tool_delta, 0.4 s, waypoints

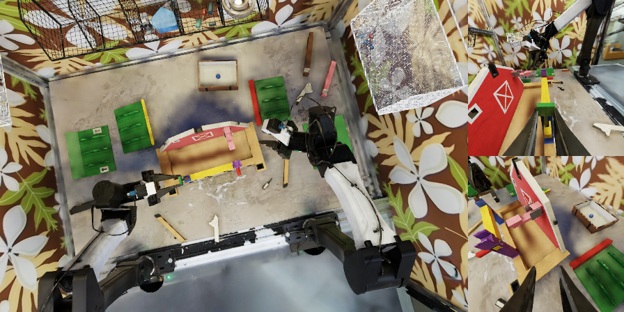R 95 712 117, -80 56 21, 32 10 94, 31. L -168 692 -19, 97 1 24, 24 6 -97, 23. Camera 867, 0 100 8, 100 0 0

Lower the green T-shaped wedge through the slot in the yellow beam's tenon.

R500500500 L509496500503498493477
